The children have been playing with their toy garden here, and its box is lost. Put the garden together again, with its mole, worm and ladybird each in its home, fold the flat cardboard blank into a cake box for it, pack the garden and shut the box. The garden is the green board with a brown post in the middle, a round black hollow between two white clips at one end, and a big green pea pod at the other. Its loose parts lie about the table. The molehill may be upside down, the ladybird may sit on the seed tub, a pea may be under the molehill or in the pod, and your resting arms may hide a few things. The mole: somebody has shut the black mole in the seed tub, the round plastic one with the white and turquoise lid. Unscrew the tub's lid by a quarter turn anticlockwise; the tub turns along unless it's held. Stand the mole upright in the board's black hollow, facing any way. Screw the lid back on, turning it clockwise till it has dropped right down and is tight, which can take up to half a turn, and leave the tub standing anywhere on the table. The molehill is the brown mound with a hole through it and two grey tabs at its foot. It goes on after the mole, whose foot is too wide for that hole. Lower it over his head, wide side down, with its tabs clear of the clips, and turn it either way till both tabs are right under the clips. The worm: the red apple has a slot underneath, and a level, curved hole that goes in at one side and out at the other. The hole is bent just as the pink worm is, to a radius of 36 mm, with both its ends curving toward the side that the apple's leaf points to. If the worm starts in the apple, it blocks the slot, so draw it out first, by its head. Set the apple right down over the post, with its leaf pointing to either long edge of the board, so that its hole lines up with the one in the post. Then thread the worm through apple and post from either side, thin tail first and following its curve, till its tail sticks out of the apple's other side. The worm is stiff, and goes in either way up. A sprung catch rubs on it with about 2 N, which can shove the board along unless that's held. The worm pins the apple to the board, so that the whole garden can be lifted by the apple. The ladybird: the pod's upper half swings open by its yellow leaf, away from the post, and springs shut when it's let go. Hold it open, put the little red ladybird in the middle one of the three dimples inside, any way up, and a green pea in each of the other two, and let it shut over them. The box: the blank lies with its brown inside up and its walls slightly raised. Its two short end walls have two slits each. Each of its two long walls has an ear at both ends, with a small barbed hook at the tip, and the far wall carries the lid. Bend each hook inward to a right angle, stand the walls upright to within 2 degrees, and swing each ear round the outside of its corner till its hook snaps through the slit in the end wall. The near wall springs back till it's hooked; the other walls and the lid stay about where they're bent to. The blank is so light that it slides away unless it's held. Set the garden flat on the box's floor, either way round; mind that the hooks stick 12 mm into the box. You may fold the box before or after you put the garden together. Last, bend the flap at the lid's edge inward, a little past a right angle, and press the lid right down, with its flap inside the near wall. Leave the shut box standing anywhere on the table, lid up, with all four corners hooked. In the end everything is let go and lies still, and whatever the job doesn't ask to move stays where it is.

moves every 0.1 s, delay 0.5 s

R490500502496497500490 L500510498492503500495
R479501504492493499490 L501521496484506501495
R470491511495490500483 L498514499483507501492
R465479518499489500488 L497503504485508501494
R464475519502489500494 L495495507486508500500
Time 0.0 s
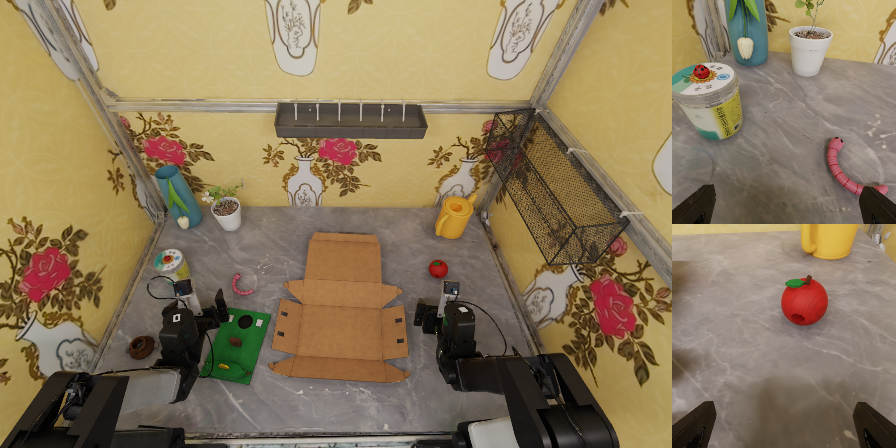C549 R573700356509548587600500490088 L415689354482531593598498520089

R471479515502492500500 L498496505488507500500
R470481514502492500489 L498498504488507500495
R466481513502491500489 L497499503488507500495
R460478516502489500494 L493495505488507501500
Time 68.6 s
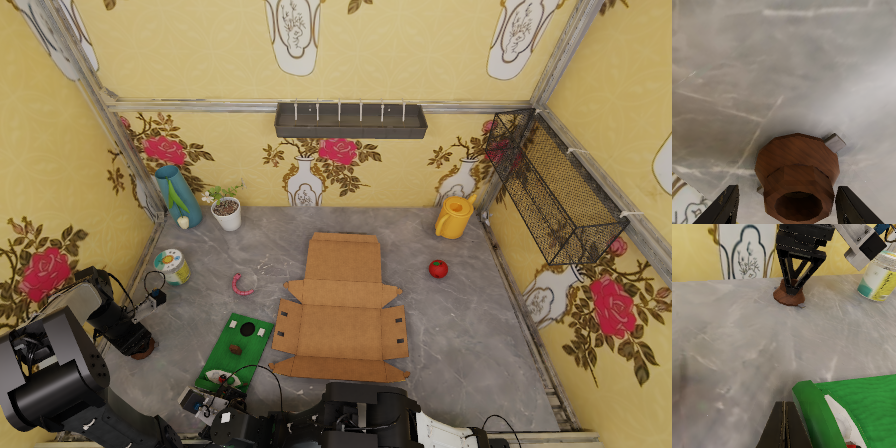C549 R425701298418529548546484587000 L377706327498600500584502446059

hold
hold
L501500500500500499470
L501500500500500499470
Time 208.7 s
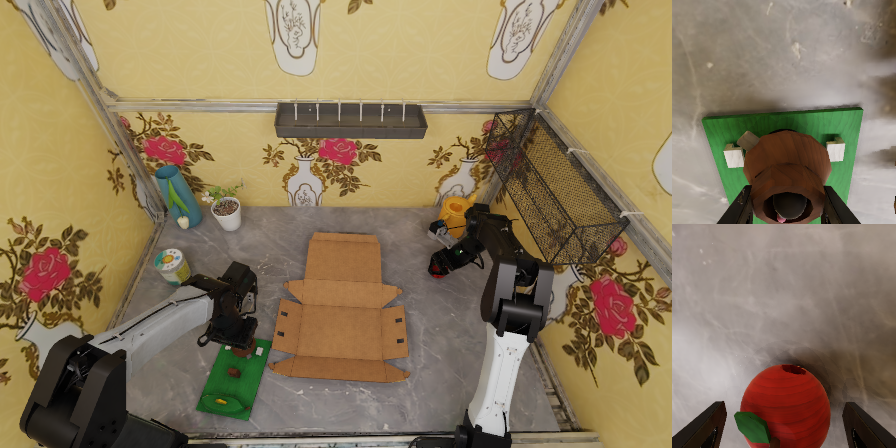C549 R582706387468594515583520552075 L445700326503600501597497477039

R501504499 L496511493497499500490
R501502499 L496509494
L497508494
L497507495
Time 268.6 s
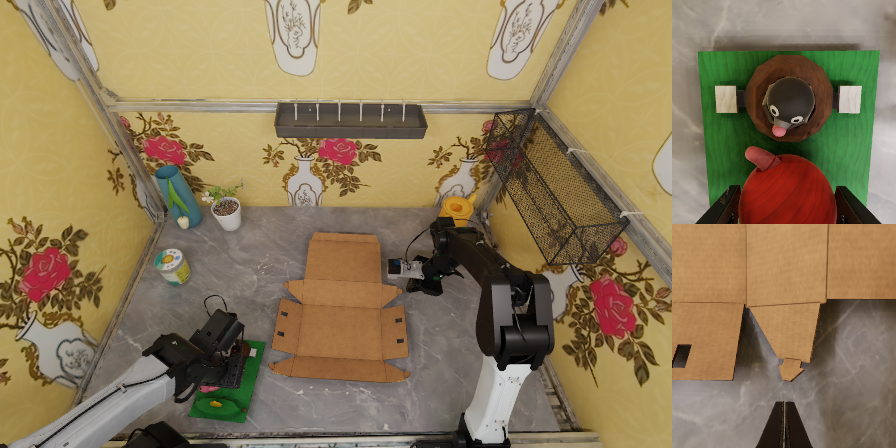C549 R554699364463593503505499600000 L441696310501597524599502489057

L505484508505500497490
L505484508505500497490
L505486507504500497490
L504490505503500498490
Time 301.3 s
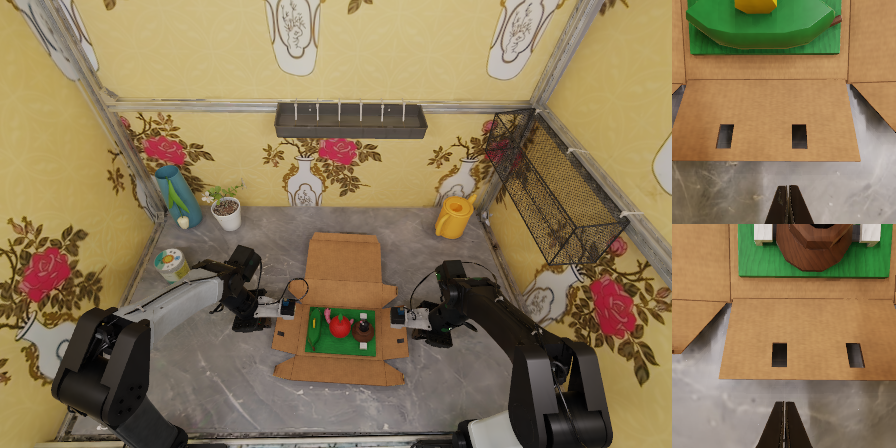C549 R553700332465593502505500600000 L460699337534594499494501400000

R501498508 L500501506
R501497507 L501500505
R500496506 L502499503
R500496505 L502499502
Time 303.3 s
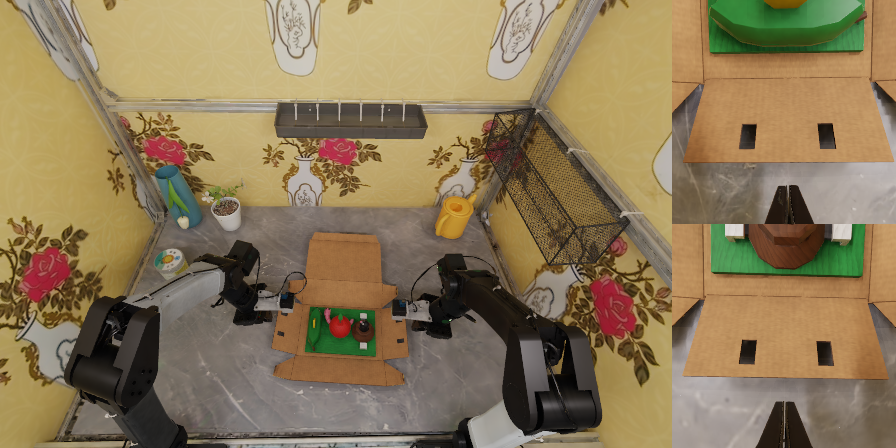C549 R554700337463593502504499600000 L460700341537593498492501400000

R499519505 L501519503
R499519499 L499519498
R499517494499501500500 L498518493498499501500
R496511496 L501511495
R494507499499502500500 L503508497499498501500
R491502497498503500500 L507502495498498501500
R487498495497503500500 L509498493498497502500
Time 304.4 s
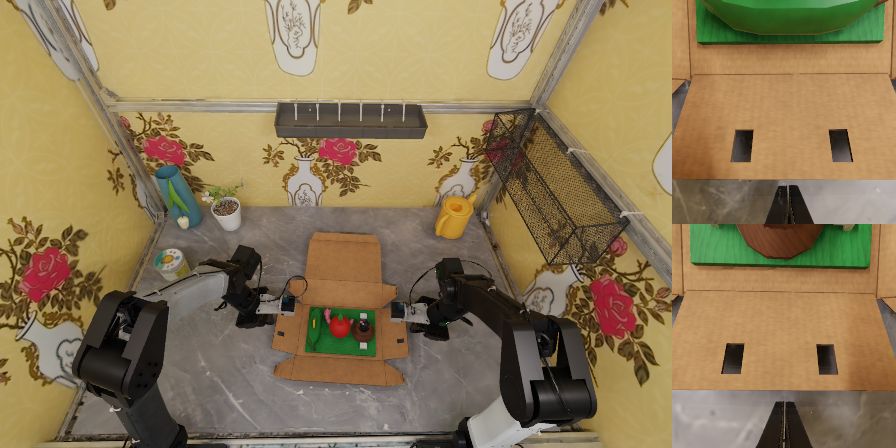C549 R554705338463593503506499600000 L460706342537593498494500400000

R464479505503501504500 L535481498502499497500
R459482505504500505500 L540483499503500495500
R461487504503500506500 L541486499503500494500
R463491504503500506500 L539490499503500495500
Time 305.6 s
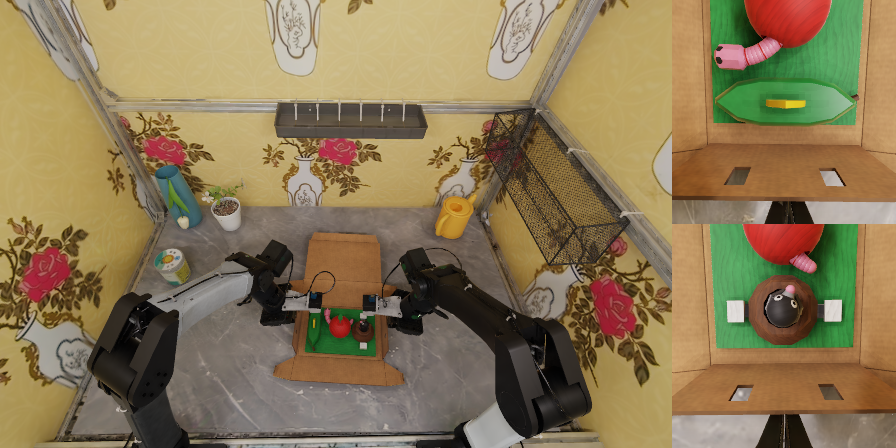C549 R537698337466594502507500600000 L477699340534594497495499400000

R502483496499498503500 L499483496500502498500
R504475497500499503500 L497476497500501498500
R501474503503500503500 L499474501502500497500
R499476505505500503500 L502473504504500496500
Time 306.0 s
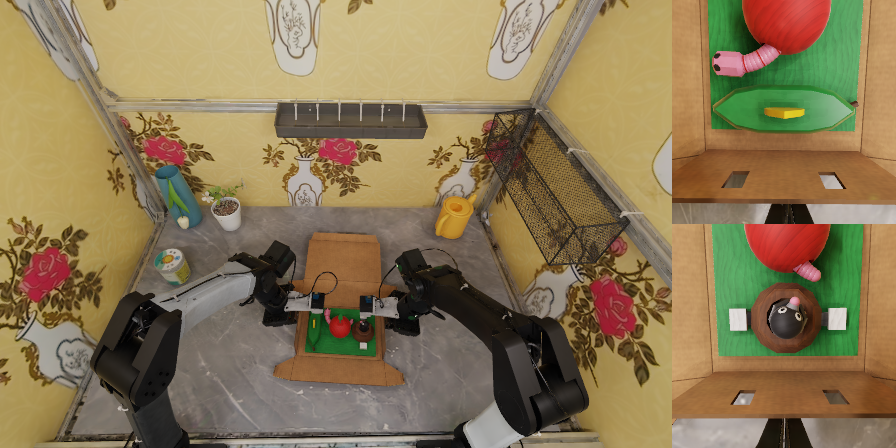C549 R536698337466594501507501600000 L477699340534594497495498400000

R499480503500499501514 L503472500510499497514
R502481501494498500508 L504471496514498498507
R503481512492498500510 L504470485519497498506
R504486519489498500500 L505473478522497498500
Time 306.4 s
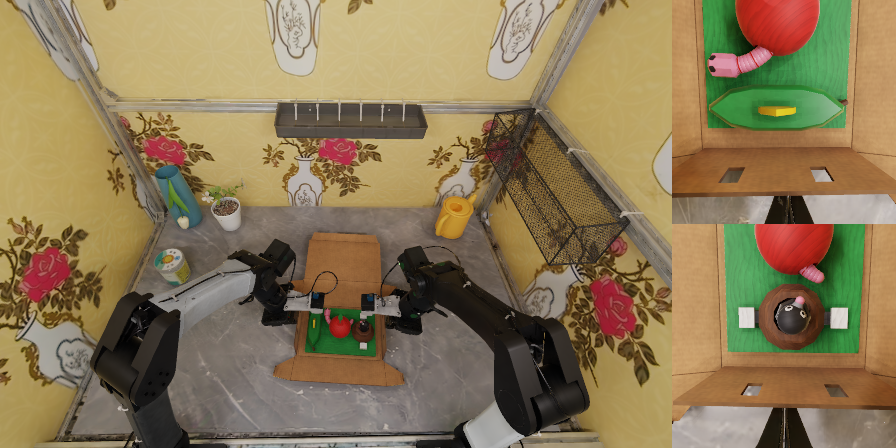C549 R537694337464593500506503600000 L477696339534594494494496400000

R504493523488498500511 L505481474524496498507
R505496524487498500508 L505486478525495498506
R505501524487498500512 L504494479525494498507
R506506526487499501508 L504498479525494497500
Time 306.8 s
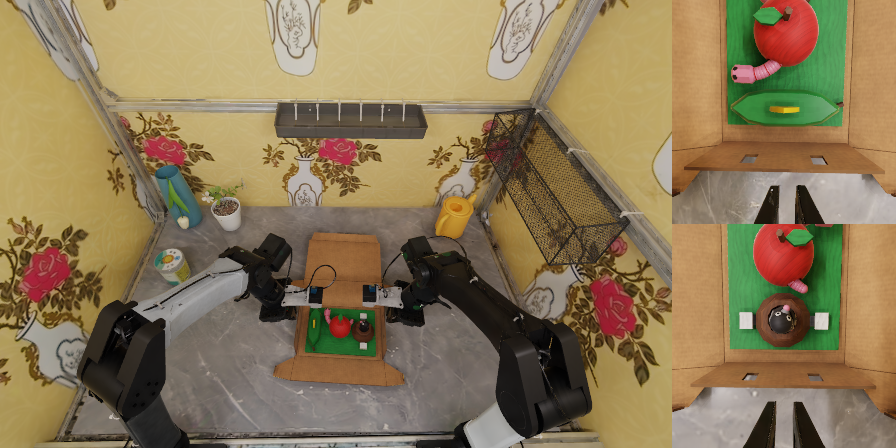C549 R536687340463593499506504600009 L477688338537593503495505400006

R507513525486499501505 L504504478525494496507
R507518525486499502500 L505506479525494495505
R507525522487499502500 L505510482524493495507
R507528516488499502500 L506510487522493494500
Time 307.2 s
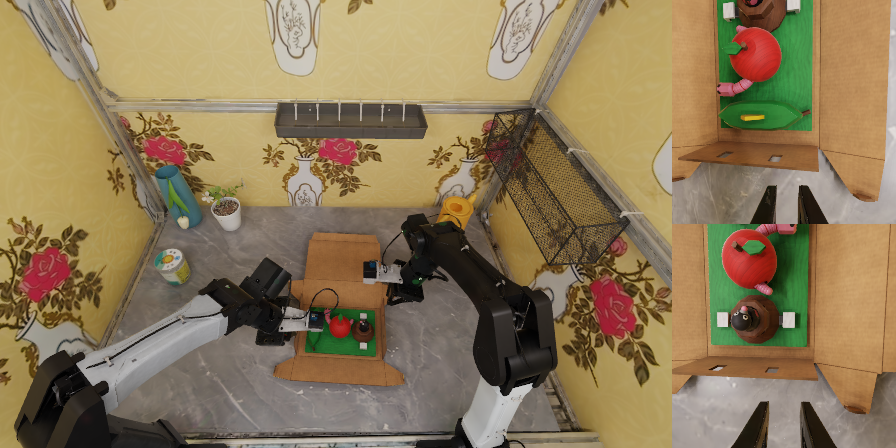C549 R538685353463592489506514599023 L479684325538590520493524403014

R506526510489499502500 L505508493520492493500
R503516503492499501500 L505505499518492492500
R501507498495499501500 L506502503516492491500
R500501494496499501500 L506500505514492491500
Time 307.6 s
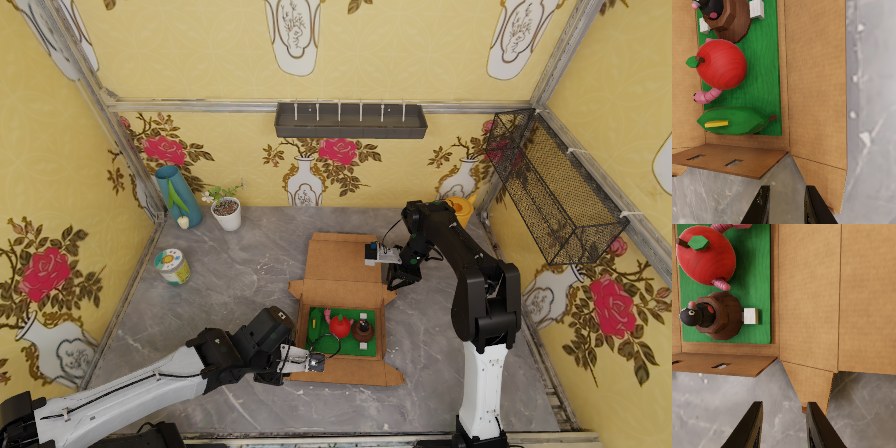C549 R540691365462590480506524597027 L480690311538586534489541409022

R499500496497499501500 L506499505512492491500
R499501497 L506498505510493492500
R500503497 L505498505509494492500
R500505496497499500500 L504499505508494493500
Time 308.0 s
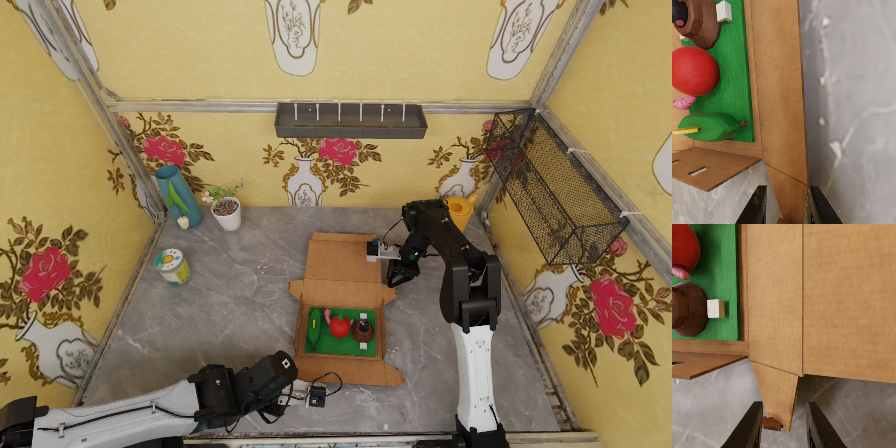C549 R541698369461588474506531595027 L480697305538581544488551415024

R500505496497499500500 L502500503507496495500
R500504496 L501500502506497496500
R500504496 L500500502505497497500
R500503497 L500498504505496496500
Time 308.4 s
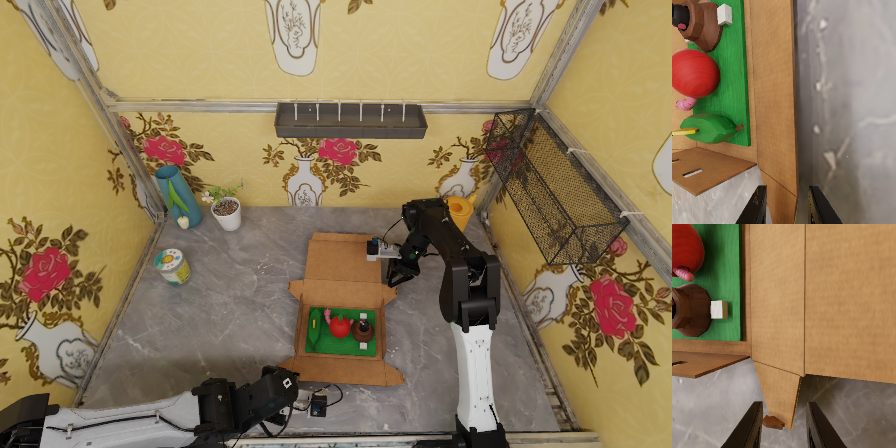C549 R541697369461588474506531595027 L481699303539577550491557418024

R500502498 L500497505505496496500
L500496505504496496500
L500496505504496496500
L500496505504497496500
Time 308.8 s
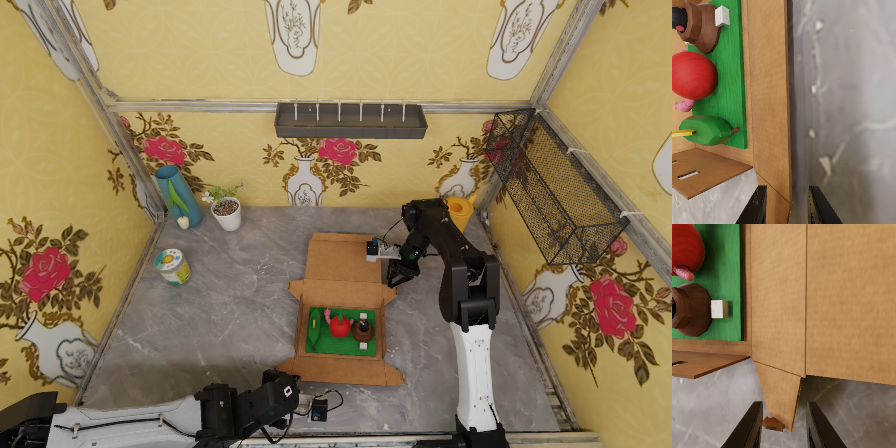C549 R541698369461588472505532595027 L482701302540576551491558419024

L500496505504497496500
L500496504504497497500
L502495503503498497500
L502495502502499497500
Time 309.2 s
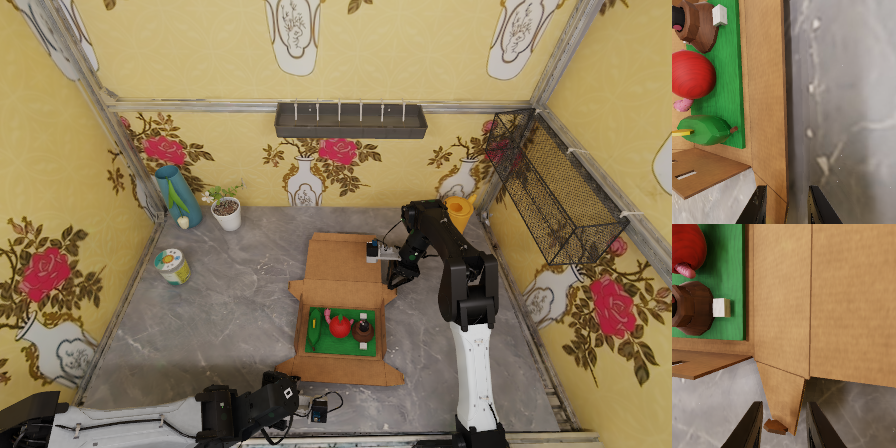C549 R541699368461587471505534594027 L481701302539576551491559419024

L501497502
hold
hold
hold
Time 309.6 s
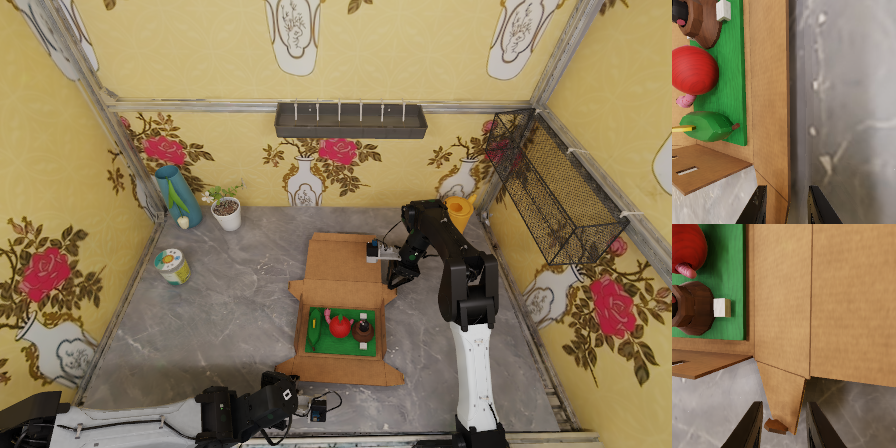C549 R541698368461587471505534594027 L481701303539574554494561421024

hold
hold
hold
hold
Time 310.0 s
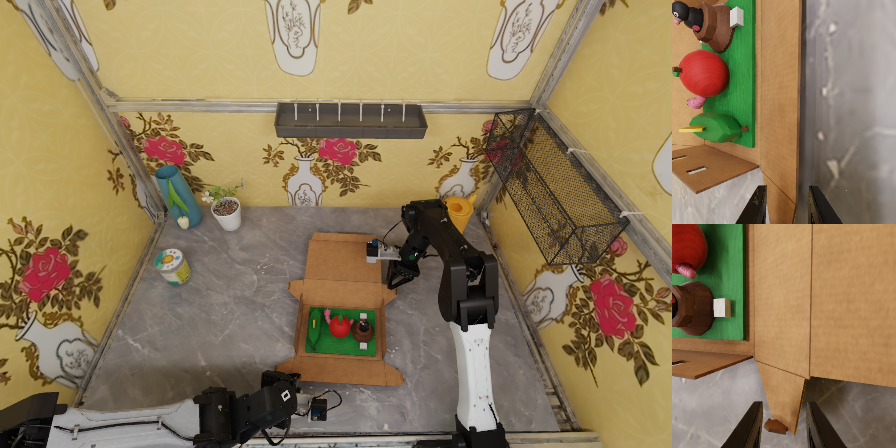C549 R541698368461587471505534594027 L482700304541573555496562422024

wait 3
L504505504500501499506
L509509508501502498506
L509508508501502498500
L510507508501502497500
L510505508501502497500
L509507508
L507508507
L507504505
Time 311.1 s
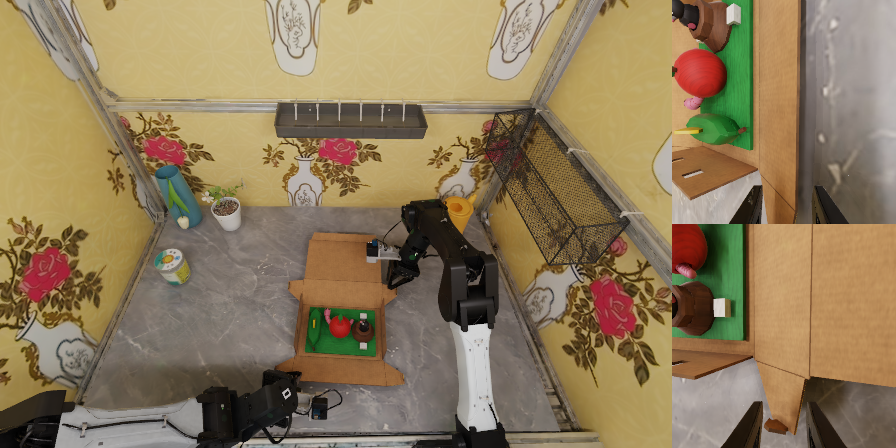C549 R541698368461587471505534594027 L482703305540573555495562422029

L506503504499500498500
L506504504
L505504504
L505504504
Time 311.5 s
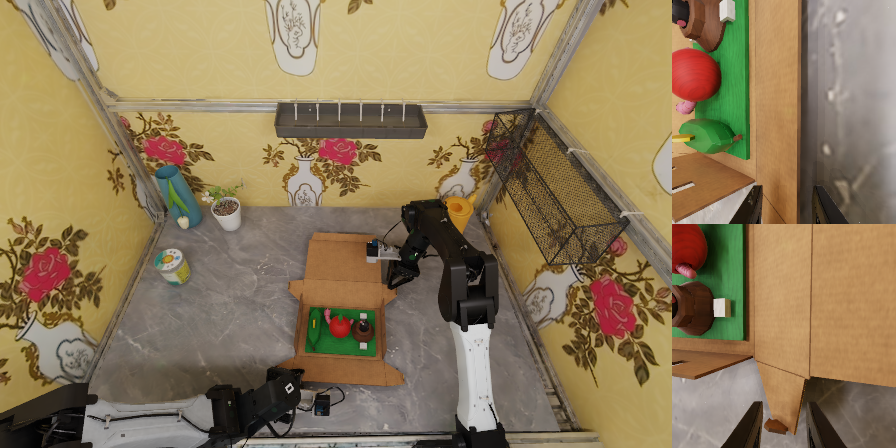C549 R541698368461587471505534594027 L483705307541572556495563423029

L504503503499500499500
L503503502
L502503501
L503501501
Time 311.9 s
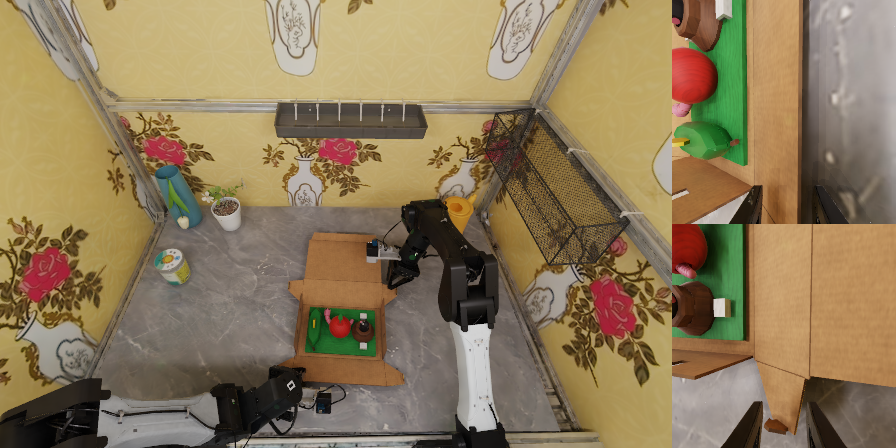C549 R541698368461587471505534594027 L484707309541572556495563422029

L502501501
L502501501
L502501501
hold
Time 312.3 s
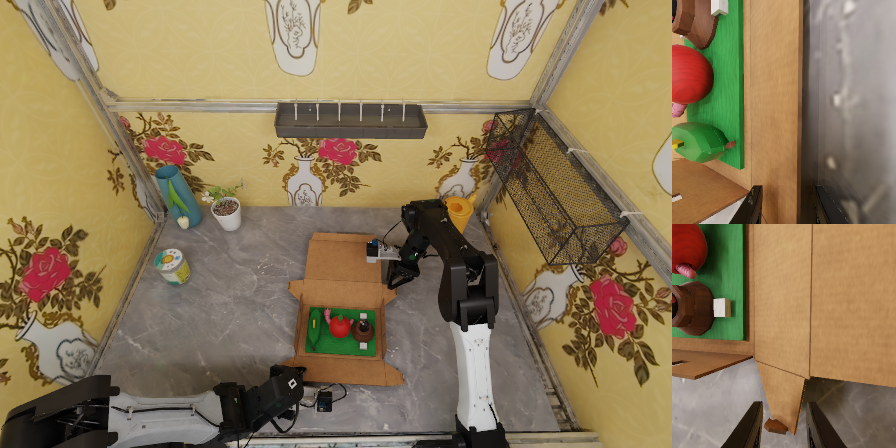C549 R541698368461587471505534594027 L484708309541573556495562422029

hold
hold
hold
hold
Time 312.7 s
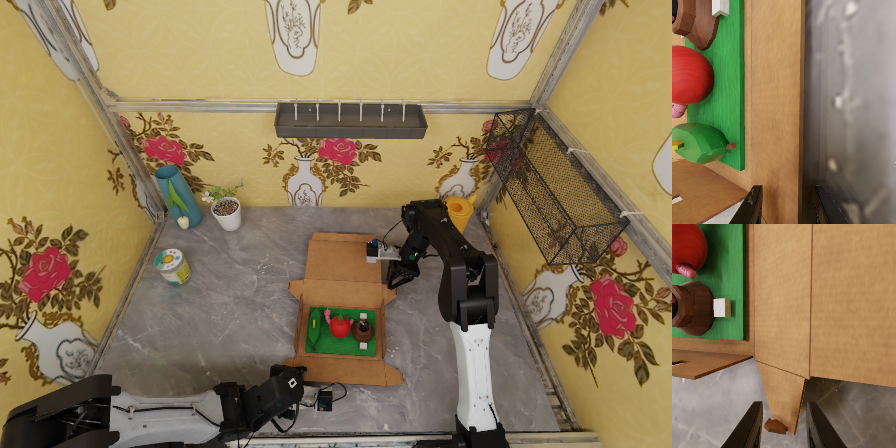C549 R541698368461587471505534594027 L484708309541573555495562422030

hold
L499498501500501502494
L498497501500502503494
L498492503499502503490
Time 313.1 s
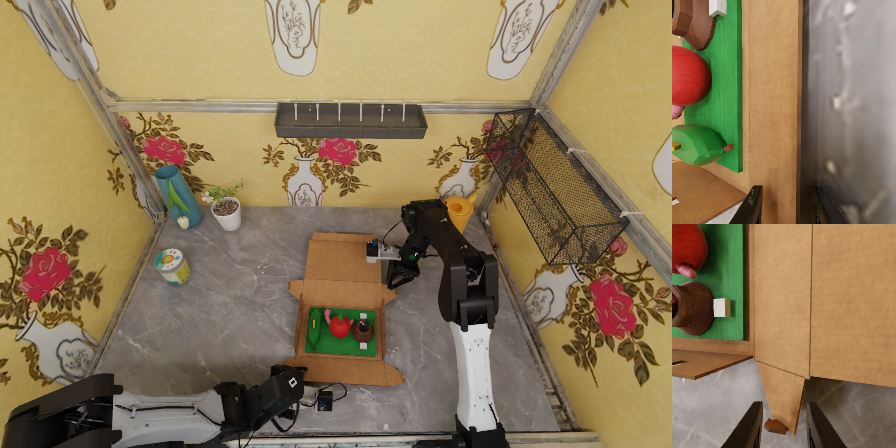C549 R541698368461587471505534594027 L485708309541573555495562422030

L499486506500502502493
L501481509500501500489
L503480510500501499492
L505481510501500498494
L505482510502500497500
L505485507502500497500
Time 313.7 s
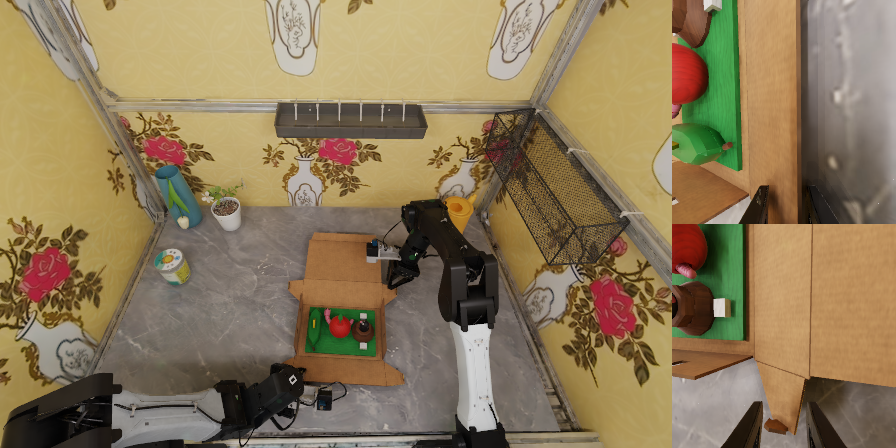C549 R541698368461587471505534594027 L484708310540574554493561421018

L504488505502500497500
L503492499495501500491
L501497494487503502491
L499499494480503503500
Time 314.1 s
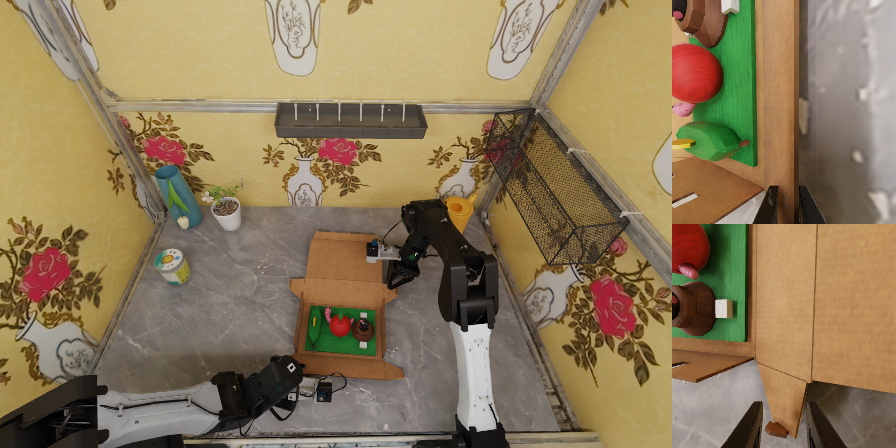C549 R541698368461587471505534594027 L484705313540575553493560420009

L496504491475504505500
L497501493474504505500
L497501493474504505500
L497501494474504504498
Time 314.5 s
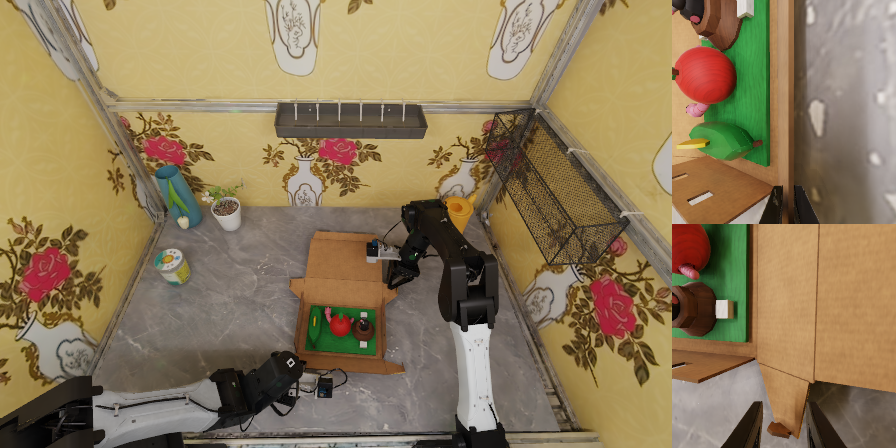C549 R541698368461587471505534594027 L485701316541574553495560420002

L497500494474504504498
L497500494474504504498
L497499495474504504498
L497499495475503504498
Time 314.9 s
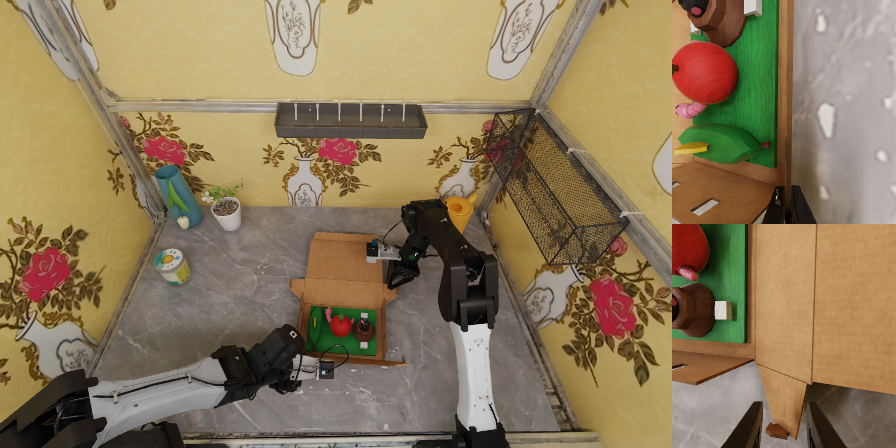C549 R541698368461587471505534594027 L485700317540584536494541409002

L497499495477503504498
L496500494480503503498
L495503490484502503498
L494505487486501502498
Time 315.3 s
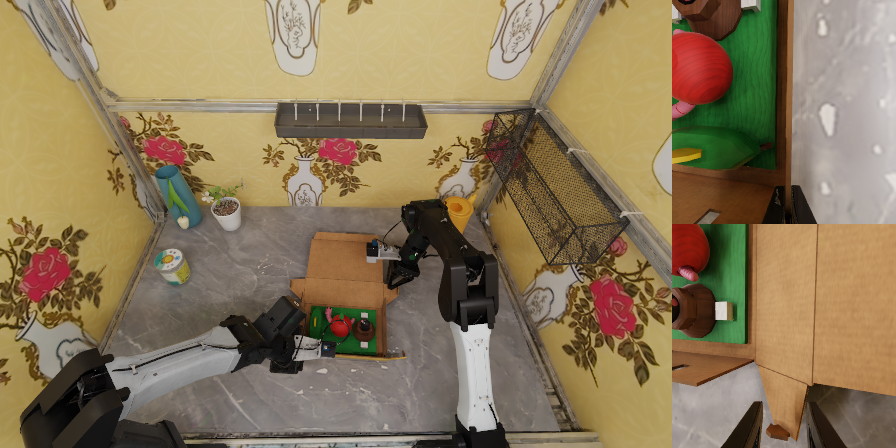C549 R541698368461587471505534594027 L485699321539591515493519402002

L495507487488499502498
L496507489488499502498
L496508488489499502498
L496508487489499502498
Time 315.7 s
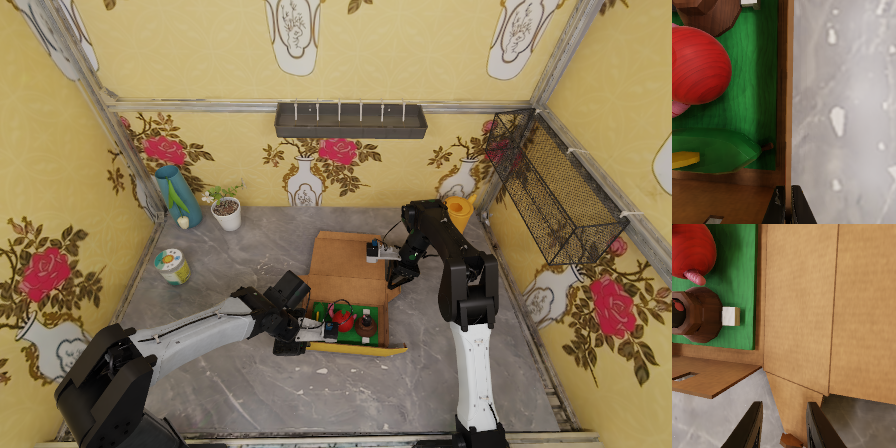C549 R541698368461587471505534594027 L486697326538592504491508401002

L495509485489499502498
L495509485489499502498
L495509485489499502498
L495509485489499502498
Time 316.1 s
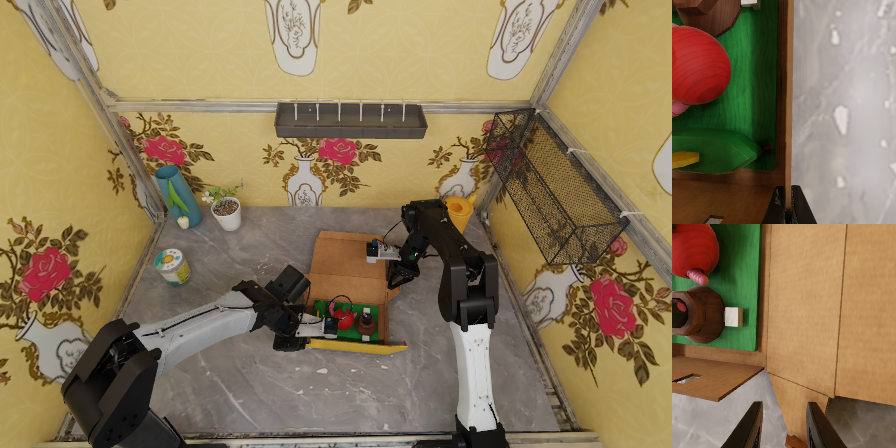C549 R541698368461587471505534594027 L487696327538592503491507401002

L495509485490499502498
L496509485491499502498
L496509485491499501498
L496509486491499501498
L496509486491499502498
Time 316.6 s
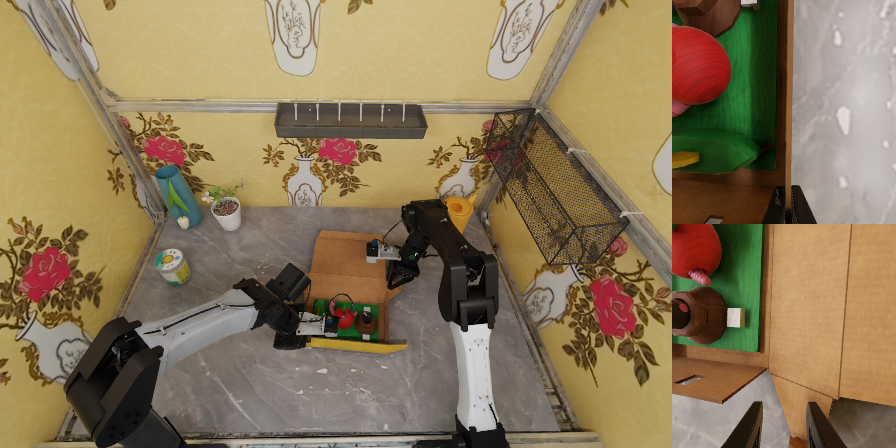C549 R541698368461587471505534594027 L487696327538592502491506401002

L496509486491499502498
L496509486491499502498
L496509486491499501498
L496509486491499501498
L497509488495498501498
L498509490498497501498
L497509488501497500498
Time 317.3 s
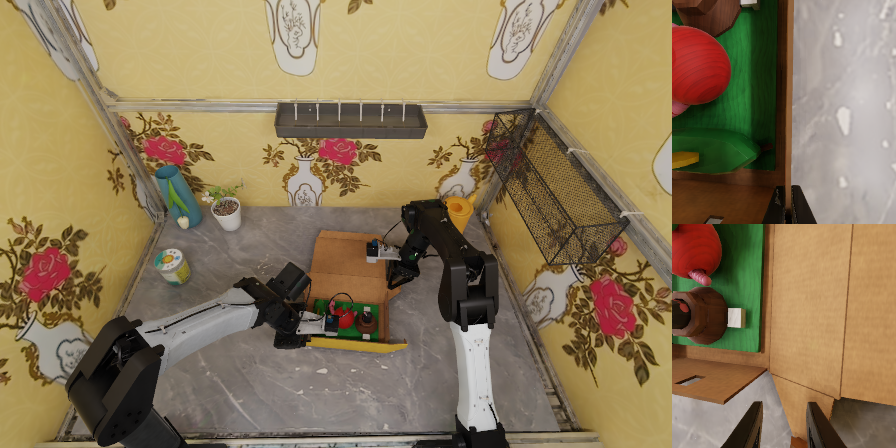C549 R541698368461587471505534594027 L487696327538592502491506401002

L496508487504497500498
L495507487506497501498
L495504487507496502498
L495501487508496501498
L495498487508496501498
L494498487507497501498
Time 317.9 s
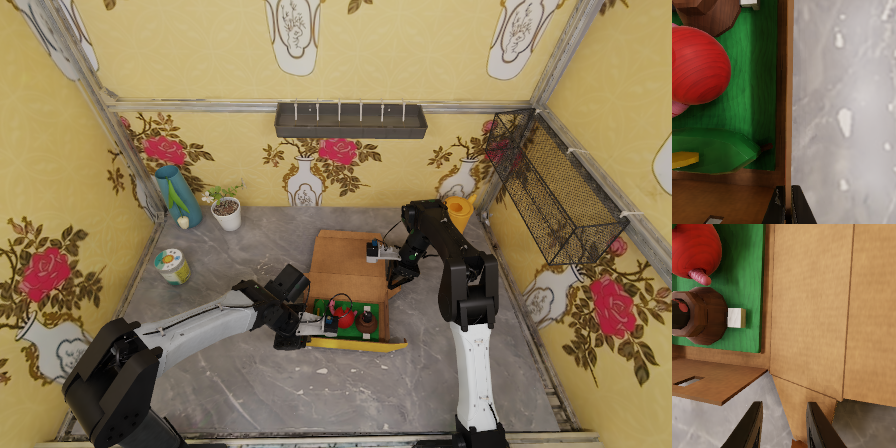C549 R541698368461587471505534594027 L487697327540592505492509401002

L495499488504499502498
L495499488
L495499490
L494499490
